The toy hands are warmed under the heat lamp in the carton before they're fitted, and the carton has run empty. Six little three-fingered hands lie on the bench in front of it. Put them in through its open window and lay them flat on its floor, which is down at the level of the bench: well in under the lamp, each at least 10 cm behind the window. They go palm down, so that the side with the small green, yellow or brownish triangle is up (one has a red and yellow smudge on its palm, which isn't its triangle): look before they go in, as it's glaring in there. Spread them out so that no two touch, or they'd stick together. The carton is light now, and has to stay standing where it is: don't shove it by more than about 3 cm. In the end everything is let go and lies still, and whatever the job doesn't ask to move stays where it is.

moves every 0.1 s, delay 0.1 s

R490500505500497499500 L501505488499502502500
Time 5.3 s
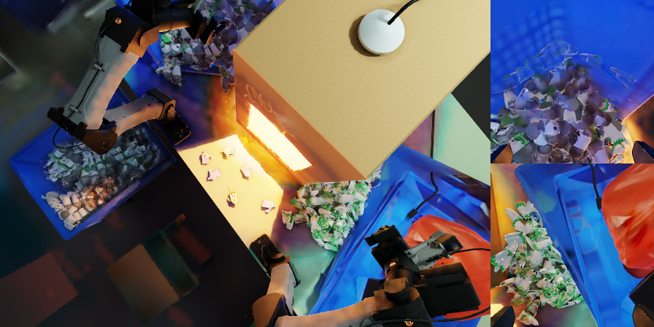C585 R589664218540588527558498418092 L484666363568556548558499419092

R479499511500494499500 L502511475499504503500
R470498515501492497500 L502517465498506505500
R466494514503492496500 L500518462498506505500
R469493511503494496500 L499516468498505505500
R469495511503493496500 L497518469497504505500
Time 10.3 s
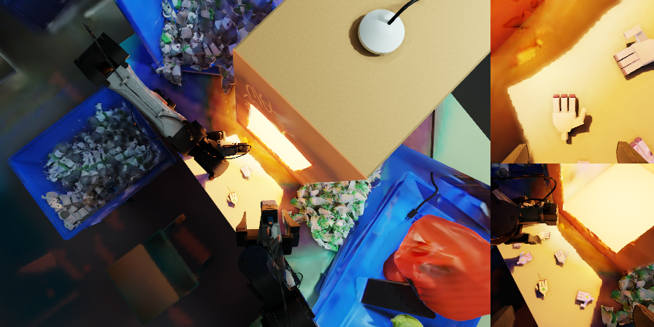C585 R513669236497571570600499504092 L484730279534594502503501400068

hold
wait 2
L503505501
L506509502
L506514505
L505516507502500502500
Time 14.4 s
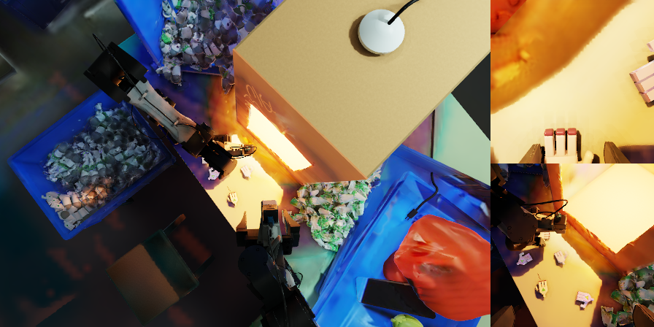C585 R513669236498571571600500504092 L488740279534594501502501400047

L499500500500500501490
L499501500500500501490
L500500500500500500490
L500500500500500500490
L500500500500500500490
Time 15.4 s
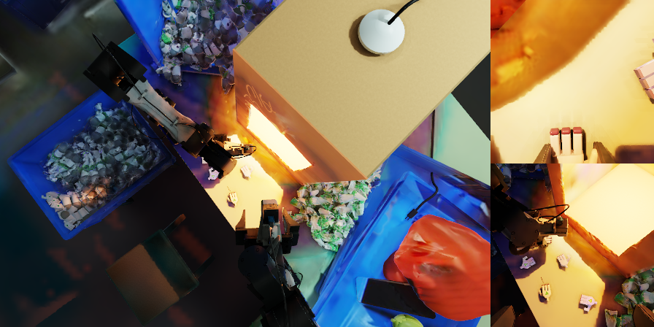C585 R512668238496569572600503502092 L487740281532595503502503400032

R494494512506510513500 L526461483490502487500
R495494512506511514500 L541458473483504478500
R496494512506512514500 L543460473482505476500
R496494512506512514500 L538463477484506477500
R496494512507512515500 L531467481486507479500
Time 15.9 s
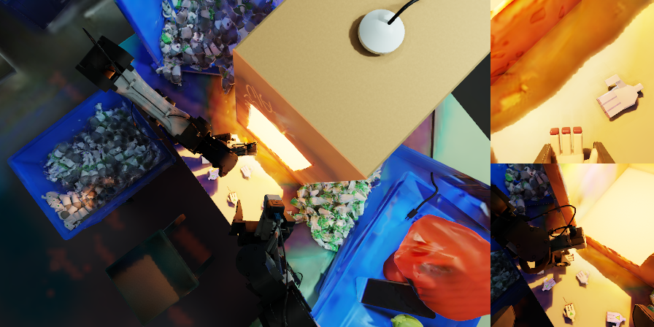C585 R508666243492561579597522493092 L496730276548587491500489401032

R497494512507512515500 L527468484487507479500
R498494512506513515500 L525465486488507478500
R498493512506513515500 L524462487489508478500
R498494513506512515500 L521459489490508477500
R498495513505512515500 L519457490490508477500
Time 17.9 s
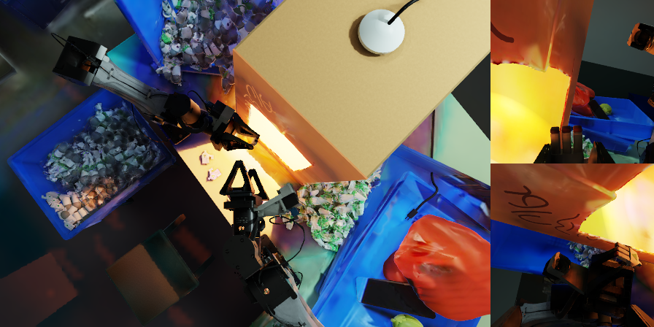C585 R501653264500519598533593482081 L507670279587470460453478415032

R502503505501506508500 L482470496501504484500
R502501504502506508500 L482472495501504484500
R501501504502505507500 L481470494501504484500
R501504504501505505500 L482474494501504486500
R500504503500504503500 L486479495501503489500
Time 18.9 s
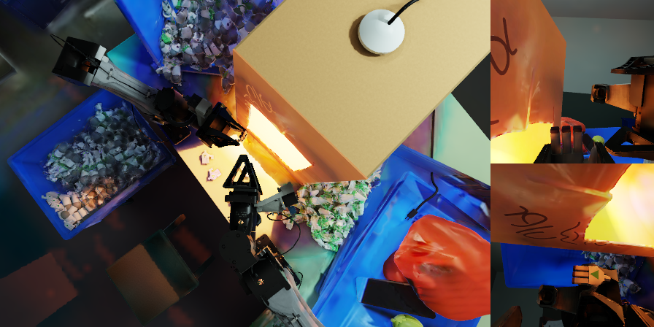C585 R502652267506514599515598486081 L500657279575449457446490417032

R500503503500503502500 L486481492500504490500
R500504502 L487483493500503491500
R500505502 L490486494501503493500
R500504501 L492489495501502494500
R500504501 L492488496501502494500
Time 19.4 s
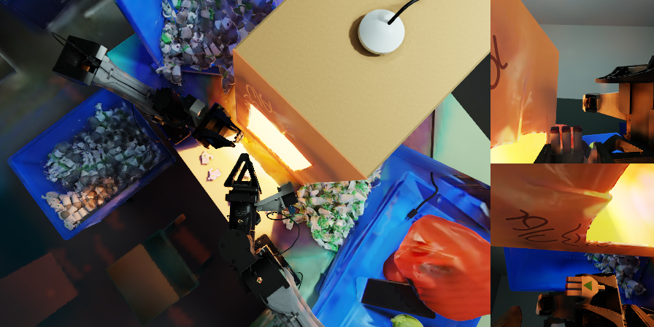C585 R502651268508513599511598487081 L498655278571445456444493418032

R499503501 L493489496501502495500
R500502501 L493489496501502495500
R500501500 L493489497500502495500
L495490498500501496500
L496491499499501497500
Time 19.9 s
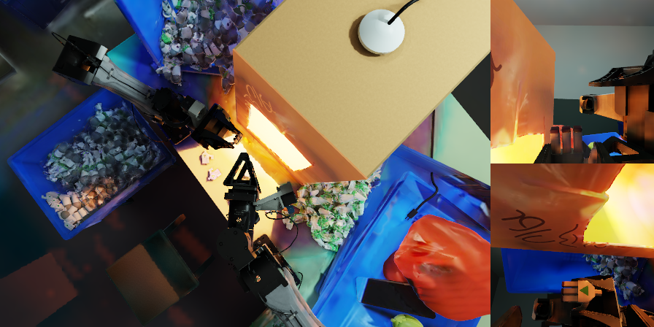C585 R502652268509513599512598486081 L497654277570445454443495418032

L498492499
L499493500
L500495501
L500498501
hold
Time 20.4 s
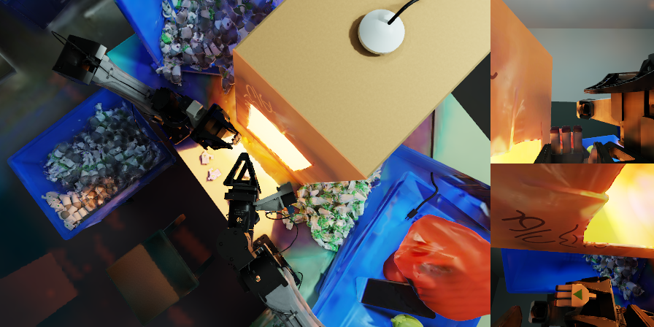C585 R502652268509513599512598486081 L496653277568443454442496419032

hold
R498501506
R495501511499500501500
R493501517499500502500
R493497518499500503500
R494490519501500504500
R495485518503500505500
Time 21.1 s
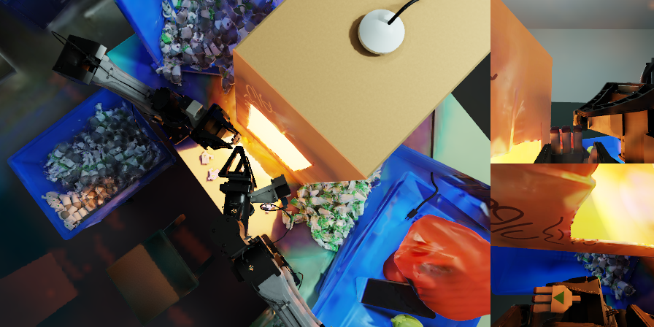C585 R499657272509518598514597481081 L496653277568443454442496419032

R497484514503500505500
R497485512503500504500
R498484511504500504500
R498485512504500504500
R499486510503499503500
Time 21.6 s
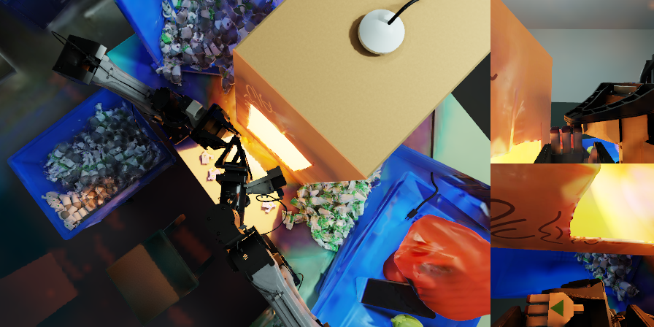C585 R497658277510519598512597480081 L496652277568443454442496419032

R499486510503499503500
R498485510504499503500
R498485510504500503500
R499485508503500503500
R501484506503500503500
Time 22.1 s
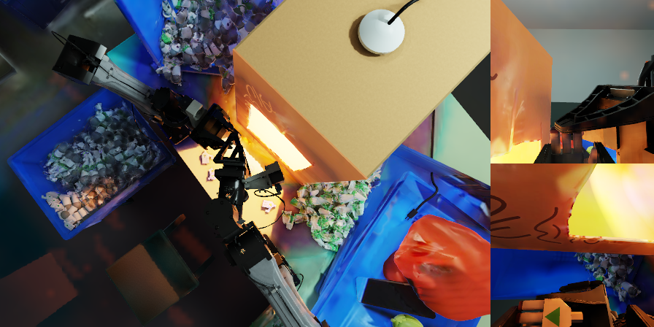C585 R496659279509519598512597480081 L496652277568443454442496419032

R501483505504500503500
R502484504504500503500
R502484504504500502500
R502485504503500502500
R501487503503499502500
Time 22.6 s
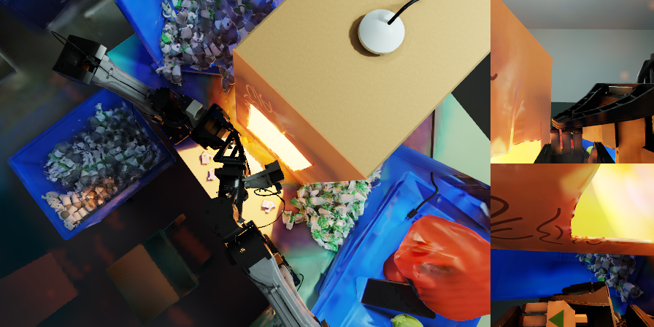C585 R496658280510518598511598481081 L496652277568443454442496419032

R500491502
R499496501
R499498500
hold
hold
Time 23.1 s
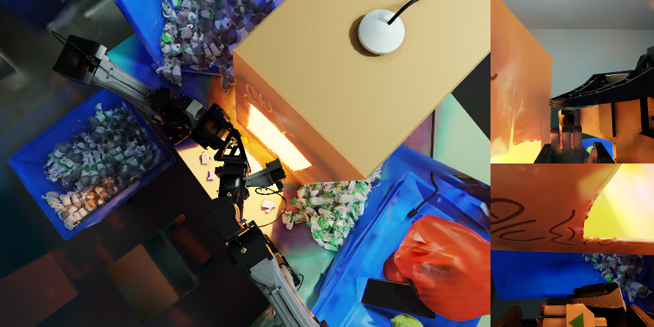C585 R496655280508516598509598483081 L496652277568443454442496419032

hold
R500500500500500499495
R500500500500500499495
R500500500500501499490
R500500500500501500490
R500500500500501500490
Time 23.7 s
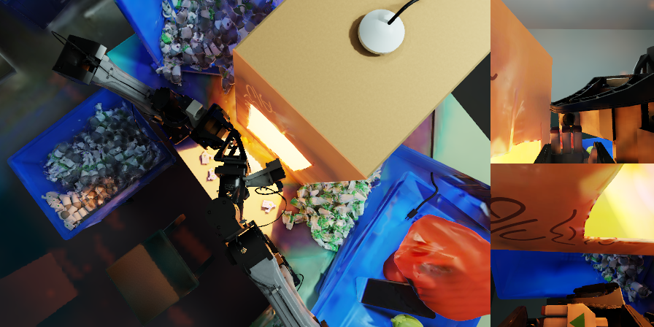C585 R496655281508516598510598483070 L496652277568443454442496419032

R501500500500501500490
R501500500500501500490
R501500500500501500490
R500500500500500500490
R500500500500500500490
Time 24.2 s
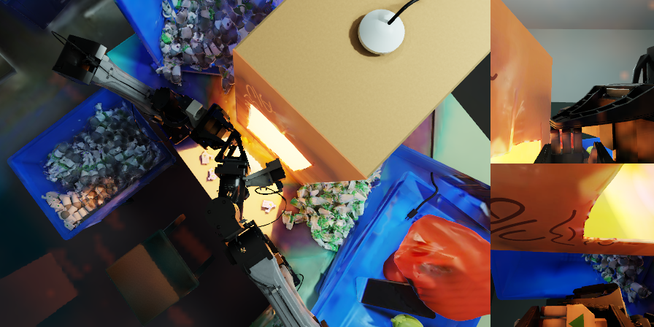C585 R496655281509516598510598483051 L496652277568443454442496419032

R500500500500500500490
R500501500499500500490
R500503500499500500490
R500505500498500499490
R500505500498500499490
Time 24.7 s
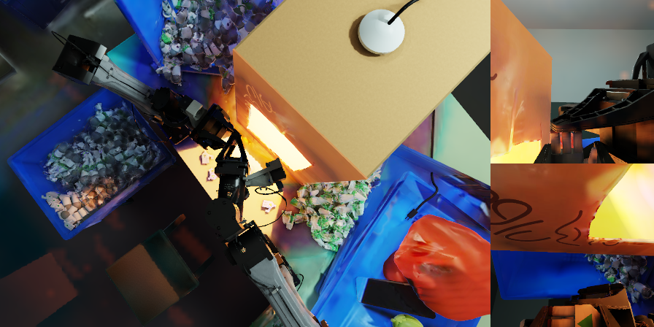C585 R496654281509515599509598485037 L496652277568443454442496419032

R500505500499500500495
R500504500499500500495 L500500500500500500520
R500504500499500500495 L500500500500500500520
R500503500499500500505 L500500500500500500512
hold
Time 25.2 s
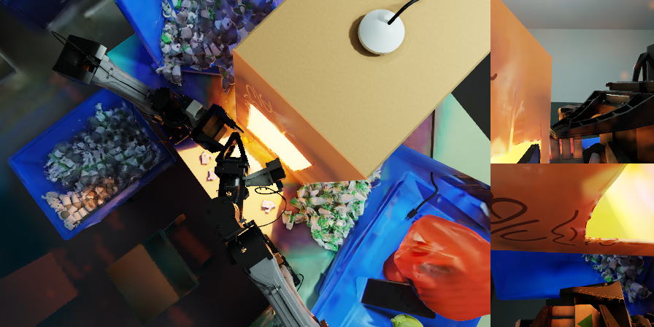C585 R496655281509516598510598483037 L496652277568443454442496419051

R505499495
R509498490
R516500482499499497500
R523502475498499494500
R522512478494497488500
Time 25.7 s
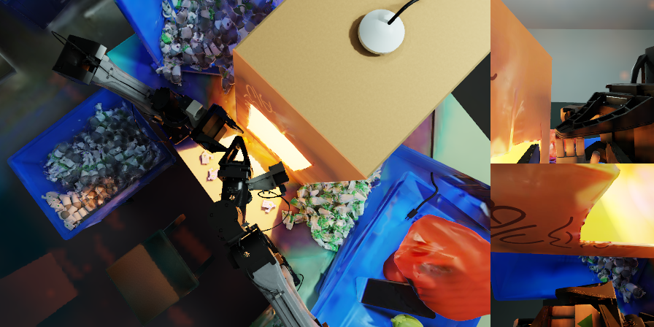C585 R499655277510518598512597481037 L496652277568443454442496419051

R516521484491495482500
R509532493488493479500 L496504503
R505537498487492477500 L491508506
R503540501486492477500 L486511509501500500500
R501542502486492476500 L484518511503499501500
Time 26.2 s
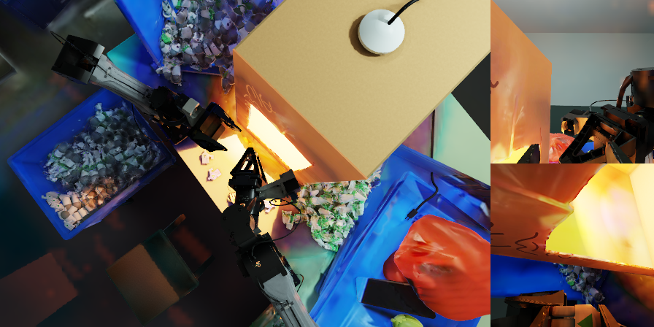C585 R506664273511529595532589469037 L494651278566440455442497419051

R501547504484493476500 L489524500509501504500
R502550504484493476500 L493527488514503506500
R505548504485494478500 L497535476518505508500
R506546502486494479500 L496539470519507507500
R506536501489495483500 L496537471517507507500
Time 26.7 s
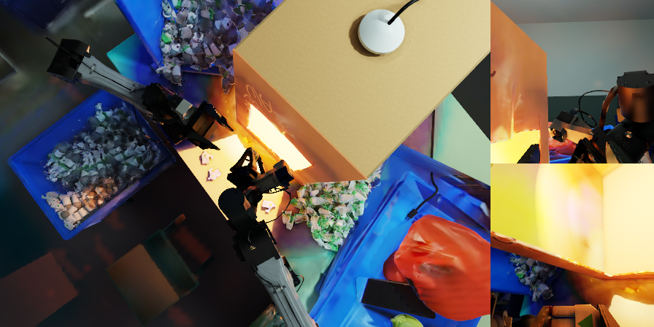C585 R507682274516544589557569456037 L490656277568449448440502420051

R509535502489496484500 L495540471517507507500
R512534504490497484500 L495542471518508507500
R513533504490498485500 L495541473517507506500
R518533506489498484500 L495545472518508507500
R523530509489499483500 L494549470519508509500
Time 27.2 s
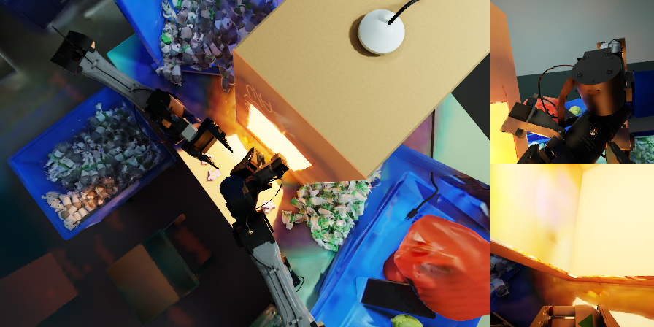C585 R510695276522553582570550449037 L489667266566466433432511427051

R523527509490500484500 L495547473518508508500
R526525513490500483500 L494542474517508507500
R531522517490502483500 L494542474518508507500
R532519518490503483500 L493538474517508507500
R530514523492503485500 L493529474515508505500
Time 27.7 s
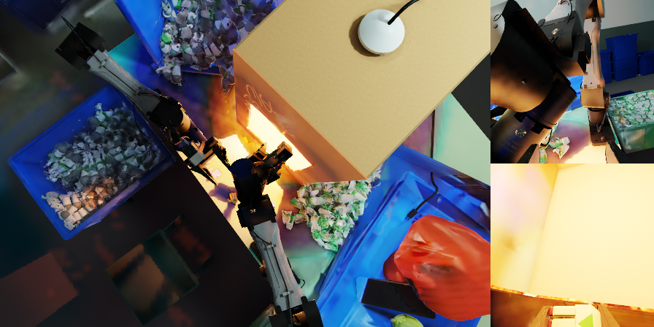C585 R520708281535559572576527441037 L487684255561491422423516438051

R529506530495503486500 L494524472515508504500
R530506533496503487500 L494524471515508504500
R521502522497502490500 L496517481511505502500
R522503521497502492500 L494515481511504501500
R525503525498503493500 L492517478513505502500
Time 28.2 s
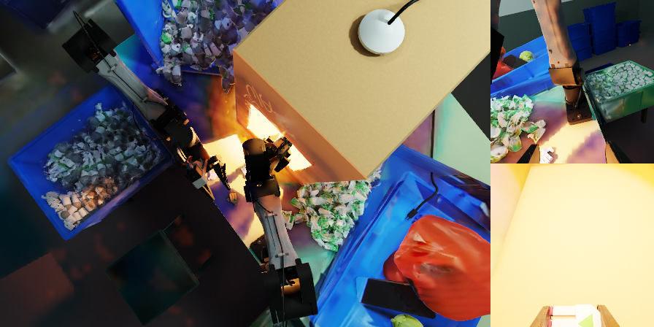C585 R531716289547561564576509436037 L485693245552510415415520451051

R531508530497504493500 L491516472514506502500
R523507522497503494500 L495515480511503501500
R521505525498502496500 L493514480511503500500
R522503531500501497500 L490515477513504501500
R527505537500502498500 L488515472515505501500
